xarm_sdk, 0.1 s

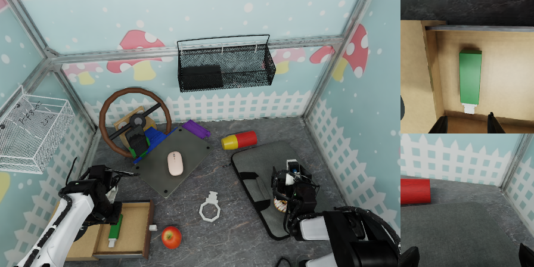R 365 -333 117, 98 -13 -17, -10 -98 18, 92. L 209 333 106, 2 13 -99, -3 -99 -13, 38. Camera -50 1 861, 64 0 -77, -4 -100 -3
right.set_servo_cartesian([365.5, -333.1, 117.1, 133.3, -75.5, 39.8])
right.set_gripper_position(850)
left.set_servo_cartesian([208.7, 332.8, 105.9, -172.5, -0.7, -1.7])
left.set_gripper_position(349)

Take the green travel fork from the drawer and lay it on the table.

right.set_servo_cartesian([365.6, -333.1, 117.2, 133.2, -75.5, 39.8])
left.set_servo_cartesian([216.4, 335.2, 74.0, -173.1, -2.9, -1.5])
left.set_gripper_position(419)
